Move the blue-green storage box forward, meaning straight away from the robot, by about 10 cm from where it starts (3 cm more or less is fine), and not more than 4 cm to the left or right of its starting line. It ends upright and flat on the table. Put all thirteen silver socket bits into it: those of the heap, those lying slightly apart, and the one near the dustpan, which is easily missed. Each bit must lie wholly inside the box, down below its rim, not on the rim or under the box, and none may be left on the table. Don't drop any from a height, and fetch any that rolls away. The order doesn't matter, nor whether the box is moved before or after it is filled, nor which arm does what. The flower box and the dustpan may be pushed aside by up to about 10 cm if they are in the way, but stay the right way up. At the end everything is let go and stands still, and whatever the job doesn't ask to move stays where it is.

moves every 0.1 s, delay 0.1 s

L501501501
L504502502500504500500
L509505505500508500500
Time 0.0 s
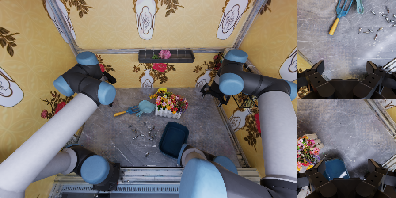C551 R589645362501600499575499434085 L436646362499600501575501433085

L516509507500514499500
L524513510500521499500
L531518512500527498500
L538522514500533498500
L545526515500538498500
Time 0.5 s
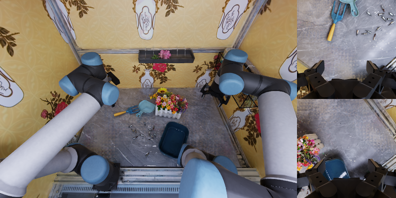C551 R589645362501600499575499434085 L441648365500600501563501422085

L551530515500543498500
L557534513500548498500
L562537511501552498500
L566539508501555497500
L569541505502558497500
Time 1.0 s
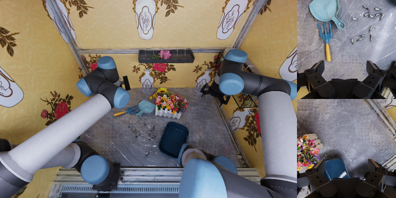C551 R589645362501600499575499434085 L457656370503600502523501403085

L572543501502560497500
L573544497502562497500
L574545492502563497500
L574546487503564497500
L572546483503564496500
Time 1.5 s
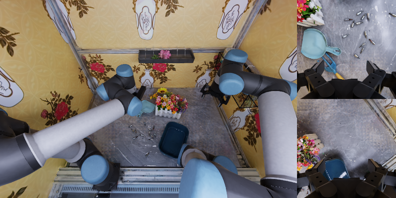C551 R589645362501600499575499434085 L478668371507600501461504408085

L570546478503564496500
L568546475504563496500
L564545471504562496500
L560543469504560496500
L556541467504557496500
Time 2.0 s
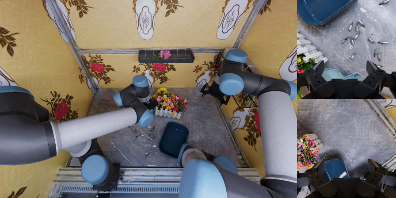C551 R589645362501600499575499434085 L500681365512599499413510451085

L551539466504554496500
L545536466504550496500
L540533467503546497500
L534530468503541497500
L529527471503536497500
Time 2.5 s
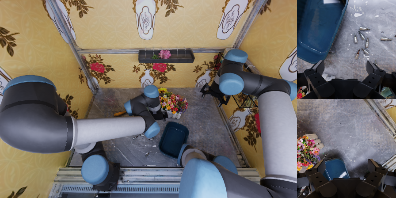C551 R589645362501600499575499434085 L514690356515599496401515500085

L523523475502530498500
L517519479502524498500
L511514484501517499500
L506510489501511499500
L503507493500507500500
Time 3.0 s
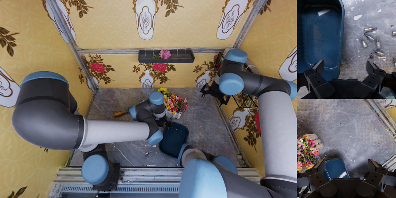C551 R589645362501600499575499434085 L522697349516599494407517533085

L501505496500504500500
L499504497
L499503498
L498502498
L499502499
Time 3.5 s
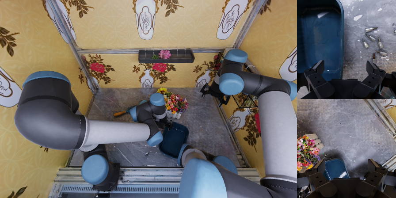C551 R589645362501600499575499434085 L523698348516598494409518538085

hold
hold
hold
hold
hold
L503504499500500500460
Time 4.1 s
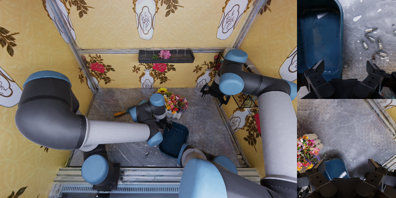C551 R589645362501600499575499434085 L522699347516598493409517538085

L505508498500501500460
L507511497500502500460
L507513496500502500460
L507514496500502500469
L507513496500502500484
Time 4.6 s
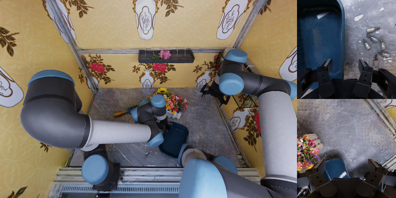C551 R589645362501600499575499434085 L524701347516598493409517539049

L506513496500502500483
L505512497500501500484
L504511498500501500490
L503510498500501500491
L503509498
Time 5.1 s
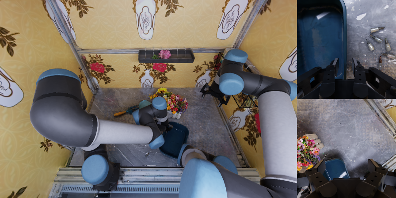C551 R589645362501600499575499434085 L526705346516598493410517540028

L502509499
L502508499
L502507499
L502506499
L502505499
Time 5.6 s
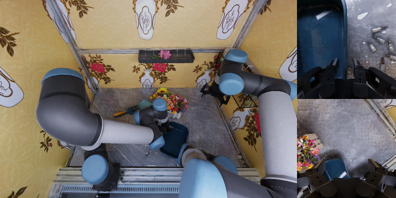C551 R589645362501600499575499434085 L526707346516598493410517540028

L501505499500500500494
L501504499500500500494
L500503499500500500472
L500502500500500500472
L500500500500500500478
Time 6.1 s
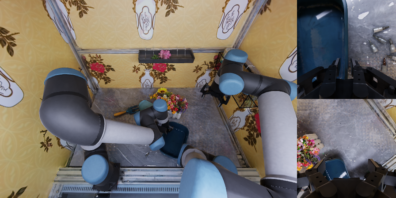C551 R589645362501600499575499434085 L527708345516598493410517540022

L500500500500500500479
L500495500500500500493
L500491500500500500494
L500491500500500500494
L501492500
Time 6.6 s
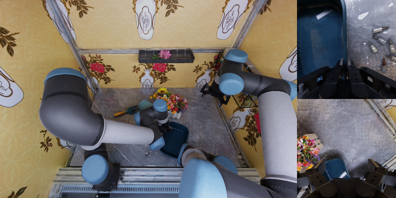C551 R589645362501600499575499434085 L526708345515599493410517540006

L501494500
L502496501
L502497501
L501498501
hold
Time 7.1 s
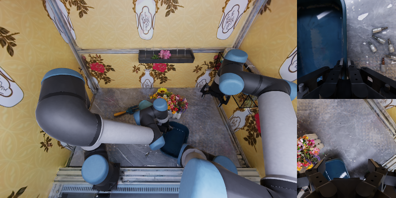C551 R589645362501600499575499434085 L527707345515599493410517540006

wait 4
L499501506500493500494
L499501512500486500494
L498501512500486500494
L499501516500482500494
L499501519500479500494
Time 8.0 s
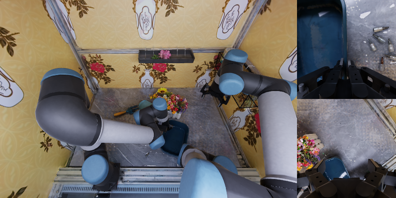C551 R589645362501600499575499434085 L527706347517598494407518533006

L499501522500476501494
L500501523500473501494
L500501519500479501494
L501501518500479500494
L502501517500479500494
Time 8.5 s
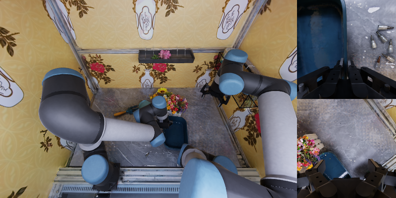C551 R589645362501600499575499434085 L527706353517598498402517511006

L502501515500482500494
L501505512500486500494
L501508508500491500494
L500507505500495501517
L500506503500497501517
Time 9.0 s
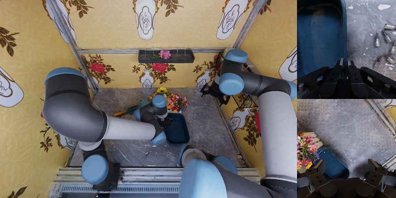C551 R589645362501600499575499434085 L527707357518598501402518495006

L498498501500499501520
L497491501500499500520
L496485500500500500508
L496480500500500505500
L495478500500500511500
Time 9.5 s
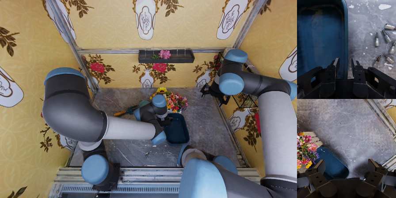C551 R589645362501600499575499434085 L527706357517598501402517494026

L496480500499500512500
L497486500500500510500
L498491500500500507500
L499495500500500504500
L499497500
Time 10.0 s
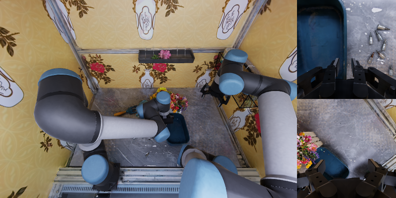C551 R589645362501600499575499434085 L526701357508600500401508494026

hold
hold
hold
hold
hold
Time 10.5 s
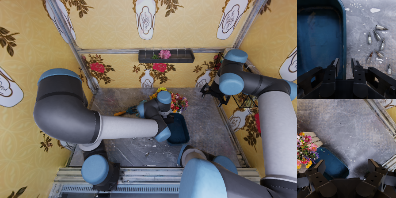C551 R589645362501600499575499434085 L525700357507600500400507494026

hold
L479504512500499501500
L431512536500496504500
L382520552499493507500
L391519547499494506500
L391518539499494506500
L424513523499496504500
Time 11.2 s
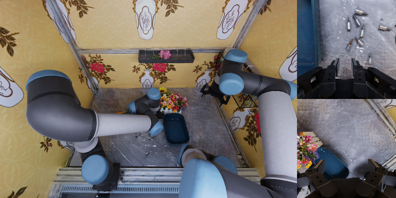C551 R589645362501600499575499434085 L506703367503600501401503490026

L450509513499497503500
L471505506
L485503503
L492502501
L495502500
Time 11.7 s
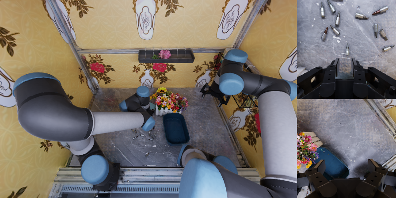C551 R589645362501600499575499434085 L491705372500600500401500487026

L497502499
L499502499
hold
hold
hold
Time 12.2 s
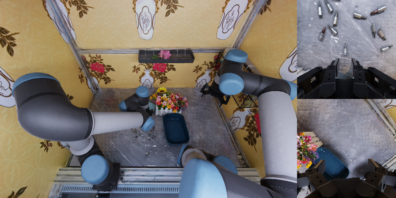C551 R589645362501600499575499434085 L490706372499600500401499486026

hold
L501506499
L501512497
L501517496
L501521495
L501523494
L501523494500499500500
L501521494
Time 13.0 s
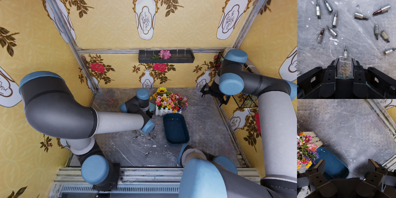C551 R589645362501600499575499434085 L490711371500600500401500486026

L501521496
L501520497
L500519498
L500516499
L500513499
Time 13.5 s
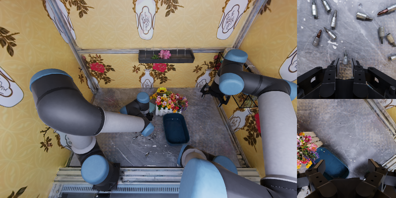C551 R589645362501600499575499434085 L490717370500600500401500485026

L500510500
L500507500
L500504500
L500502500500500500474
L500501500500500500474
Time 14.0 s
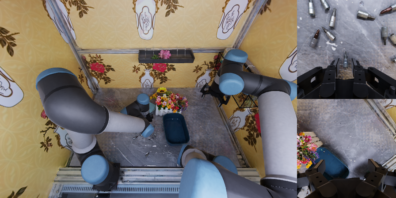C551 R589645362501600499575499434085 L490719370500600500401500485026

L500499500500500500474
L500497500500500500475
L500491500500500500490
L500485500500500500490
L500480500500500500490
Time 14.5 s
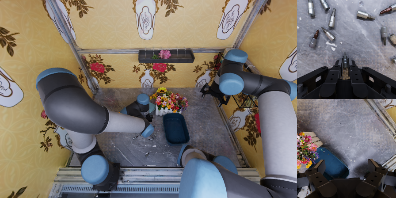C551 R589645362501600499575499434085 L490719369499600500401499485010

L501476500
L501476501
L502481501
L502486501
L502491501
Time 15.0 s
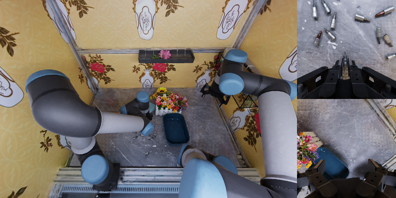C551 R589645362501600499575499434085 L490714369499600499401499485010

L502494501
L502496501
L501496501
L501497501
L501498501
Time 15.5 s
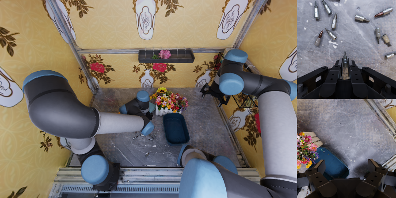C551 R589645362501600499575499434085 L490712369499600499401499485010

hold
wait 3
L516496500500502500490
L556482497500506500490
L608465488500511500490
L600467487500510500490
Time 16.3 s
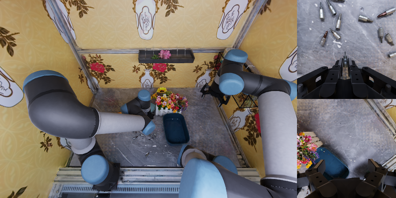C551 R589645362501600499575499434085 L495710370500600500401500487010

L631455471500513500490
L600466474500510500490
L611460461500511500490
L596464460500510500490
L572473467500508501490
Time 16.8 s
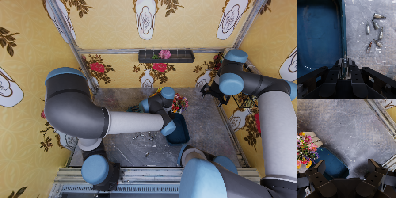C551 R589645362501600499575499434085 L529698363500600500400500499010

L547483476500505501490
L525491486
L512497493
L505500497
L502501498
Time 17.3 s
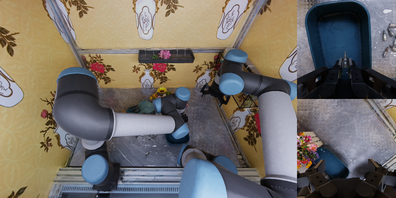C551 R589645362501600499575499434085 L543692356500600500400500504010

L500502499
L499502500
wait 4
L499506500
L499512500
L500518500
L500522500
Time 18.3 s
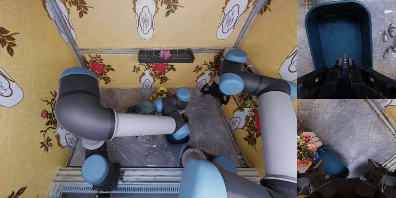C551 R589645362501600499575499434085 L544693356500600500400499504010

L500524500
L500525500
L500525500
L500520500
L499520500
